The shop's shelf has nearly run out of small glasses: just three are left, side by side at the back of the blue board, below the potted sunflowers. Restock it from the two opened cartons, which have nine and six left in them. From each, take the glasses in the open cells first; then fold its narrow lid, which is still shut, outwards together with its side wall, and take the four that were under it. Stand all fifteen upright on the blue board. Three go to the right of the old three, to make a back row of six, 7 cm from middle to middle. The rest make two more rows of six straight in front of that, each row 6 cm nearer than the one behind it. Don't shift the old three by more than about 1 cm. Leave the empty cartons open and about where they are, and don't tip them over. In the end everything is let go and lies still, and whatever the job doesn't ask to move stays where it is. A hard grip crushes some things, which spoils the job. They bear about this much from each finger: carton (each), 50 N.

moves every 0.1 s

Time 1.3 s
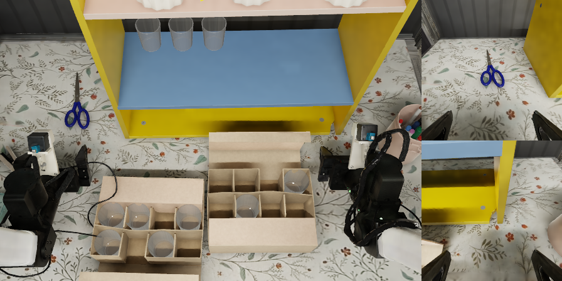C562 R570702350497549587600504501092 L417701349499534594600502500092

R500496494497500500465 L500497494496500500465
R500492489493500500465 L500493488491500500465
R500474482491500500481 L501475480487501499481
R500456479490500500500 L502463474485501499500
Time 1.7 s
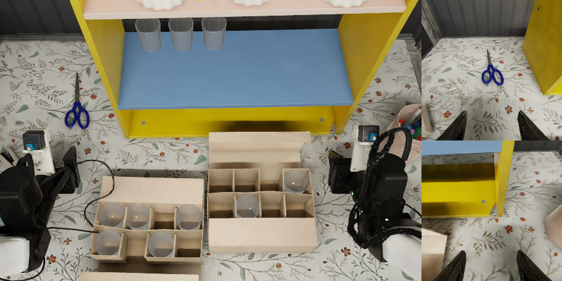C562 R570698346497554584600504501057 L417694346499538592600501500058

R493446473489497493500 L520462459480515490500
R486450464485493487500 L536473445474528481500
R471474459483487478500 L543492437471536479500
R461493457482483472500 L546503435472540479500
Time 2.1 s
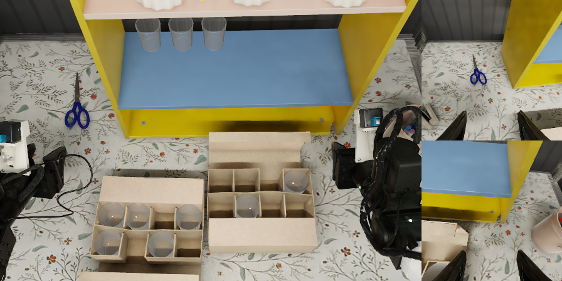C562 R562678340495557582599493511057 L422677335522547586598488482058

R456510457482480471500 L546513432470540483500
R457512459484480471500 L543511430471539486500
R457506461486479473500 L540506429471538491500
R455504464487477474500 L536506427471536495500
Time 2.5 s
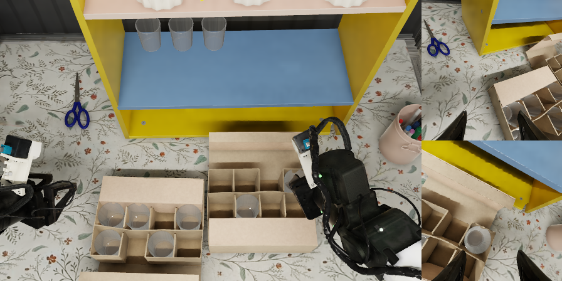C562 R543681327490572569587473541057 L430679318551564558586471457058

R454508466488477476500 L533508426469535500500
R453512467488476477500 L529509425469533505500
R457517483494483487500 L527508427470531510500
R460519501501490496500 L524510429472529516500
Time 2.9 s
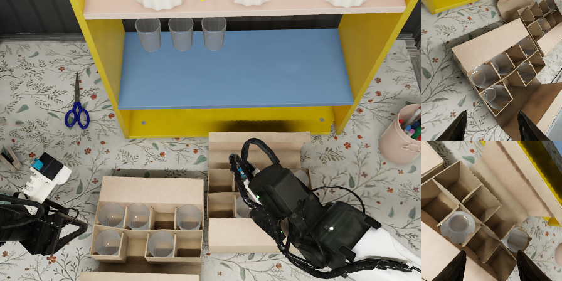C562 R525687318488582557567464565057 L439682301558579521572462442058

R476522508502497499500 L524520456483521514500
R485523508502499499500 L524529484493512511500
R492515504 L519533495495506505500
R496506503 L515533497495503502500
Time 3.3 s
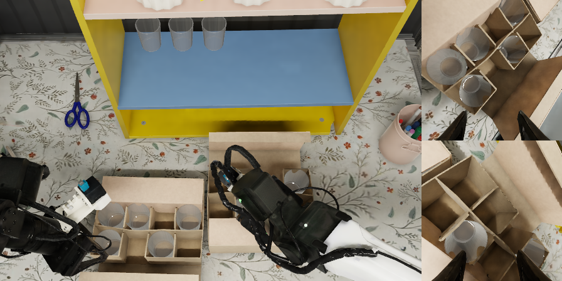C562 R522694319489583555565464567057 L447690292552585502564463433058

R496499503503501501500 L508519499497500500500
R497497503 L504509500
R498499502 L503502500
R499499501 L502501498
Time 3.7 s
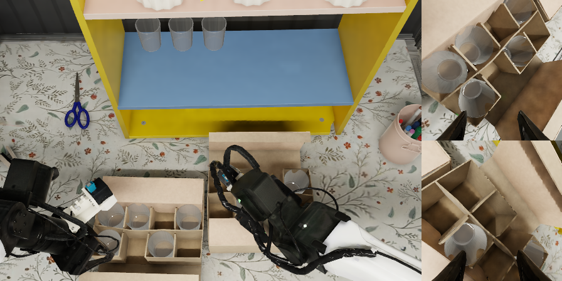C562 R521694320489582557565463566057 L448693294552585502564463433058

L501501495
L501501494
L501501494
L501501495
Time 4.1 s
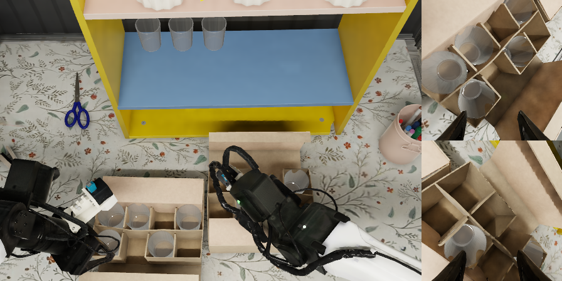C562 R521694320489581558565462566057 L448694293552585502564463433058

L501500496
L500500497
L500500498
hold
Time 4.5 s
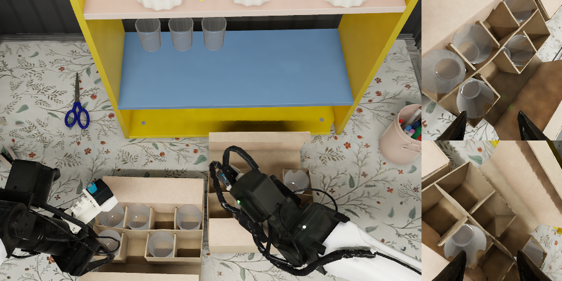C562 R521694320489581558566462565057 L448694293552586501564462434058

hold
hold
hold
R500501502499498500460 L504501501500500500460
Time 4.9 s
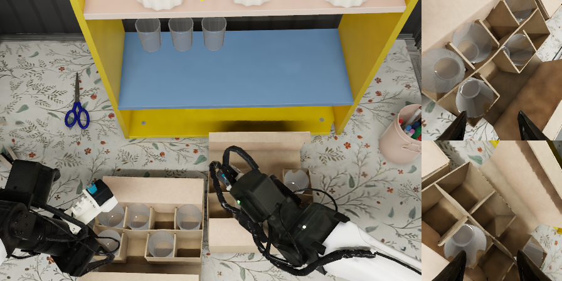C562 R521694320489581558566462565048 L448694293552586501564462434049

R500501504499497500460 L508503502500499500460
R497504504500498501471 L508506504501500500470
R494506504500499501491 L505509507502501500491
R494509504500499501495 L504511510503500500495
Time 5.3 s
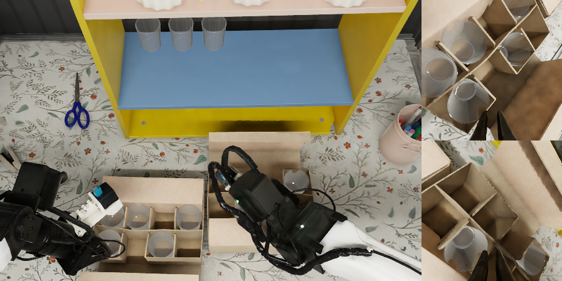C562 R520695321489581557565462566009 L450696292552586499564461434010

R493510504 L504512511
R495510504 L505512510
R495509504 L505510510
R496507503 L504509509
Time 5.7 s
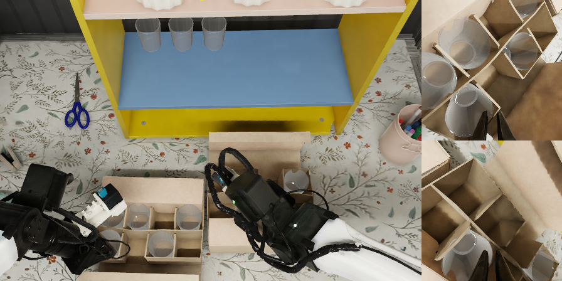C562 R519699321489581557565462566009 L451699292552585499563461433010

R496506503 L503508508
R497504501 L501506506501500500500
R498504500 L499506503
R499503498 L498506503
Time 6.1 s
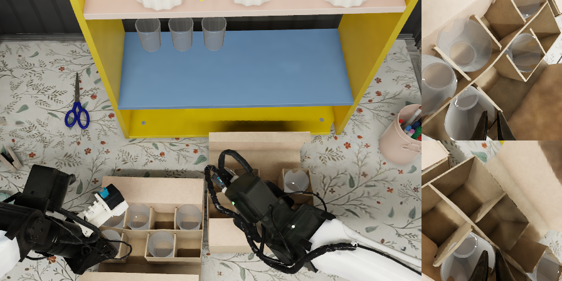C562 R519701322489581557565462566009 L451700293552585500563461433010

R499503498 L497507502
R498502498 L497507502
R498501499 L497508502
R496502496494499504500 L495508505504500506500
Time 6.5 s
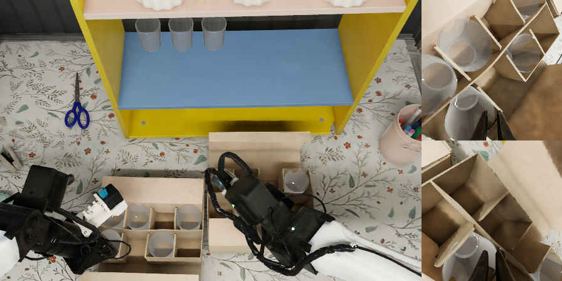C562 R519701321488581558565462566009 L451700293553585500563460434010

R494503493489498508500 L493509508508498511500
R492503492483497514500 L490509511514496517500
R489502489477495519500 L489509513518494522500
R490501488475495520500 L489508513519494523500
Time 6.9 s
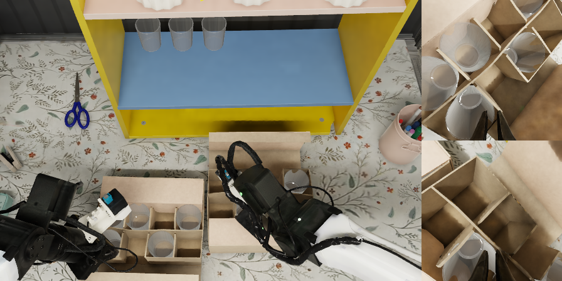C562 R519702322481584551568473568009 L452700293546588508566472430010

R491499488476495520500 L489507512519493523500
R495499494482497515500 L493507508514496517500
R500498500488499510500 L498507504510499511500
R500499500492499505500 L497507504505499507500
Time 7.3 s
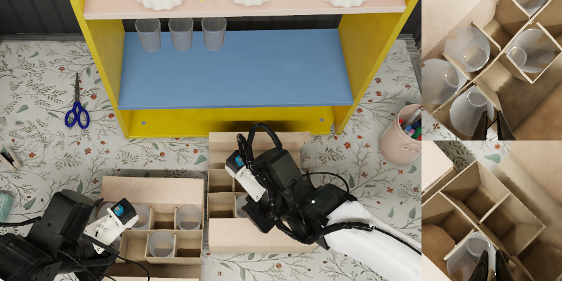C562 R518701321467587537571496571009 L452699293532592523567495426010

R500499499495499503500 L497506505503498505500
R500499500497499501500 L497507505502498504500
L498506504502498503500
L498506504502498502500
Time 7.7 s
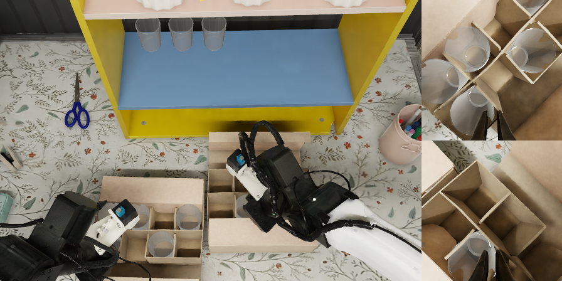C562 R518701321466587536571498571009 L452699293530592524568496426010

L498506504501498502500
L498507504
L498507504
L498506504
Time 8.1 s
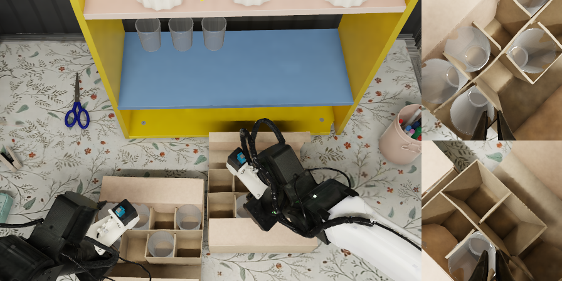C562 R518701321466588534571500571009 L452699293530592524568497427010

L498506504
L498506504
L498507504
R501500501500500500495 L498503503501499502506
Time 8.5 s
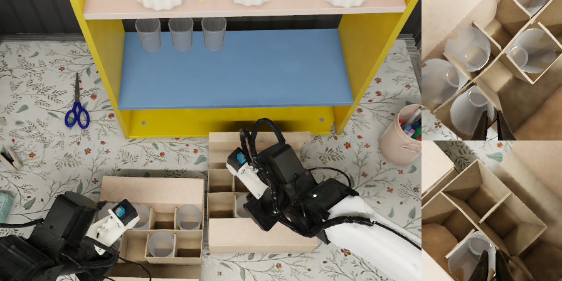C562 R518701321466588534570500571007 L452699293530592524568497427010

R503500503500500500495 L498500502500499502506
R502500502500500500495 L499497501500500501505
R501500502500500500495 L500494499
R501500502500501500495 L500489498498501498500
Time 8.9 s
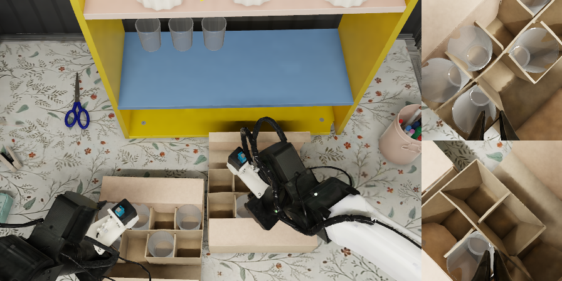C562 R519701322465588533570501572005 L451700292529593523568497427015

R502500502501501500504 L500484496496501496500
R501500501 L498474496491501486500
L496466495486502478500
R501500502 L497466490481504476500
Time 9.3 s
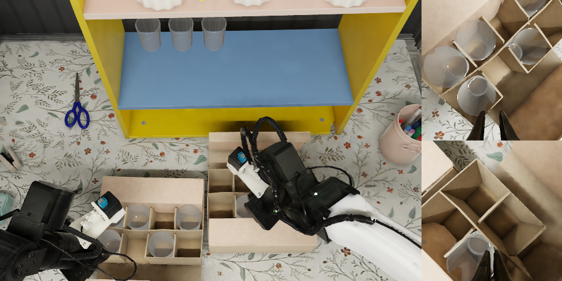C562 R519701322465588533570501572005 L448694292539591514571480432015

R502500502 L504471481477510477500
R501496502 L509488493487509485500
R501491502 L509502509497504492500
R501482502500501500500 L509509512503502497500
